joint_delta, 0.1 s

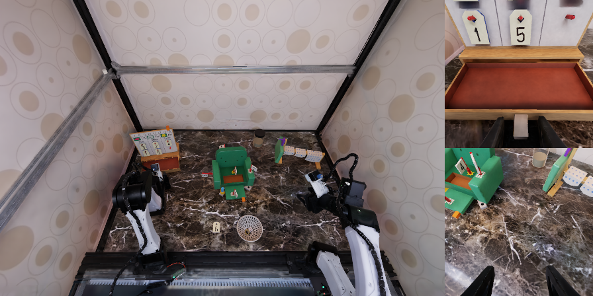R joints -17 42 41 -50 -30 -33, 222 -281 178, 66 34 -67, 47 -88 1, 55. L joints 10 116 25 70 -1 0, 406 382 21, 91 19 -37, 20 -98 0, 39. Camera -123 63 884, 64 -1 -77, -1 -100 1

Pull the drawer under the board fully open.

R500500500500500500501 L500500500501500499495
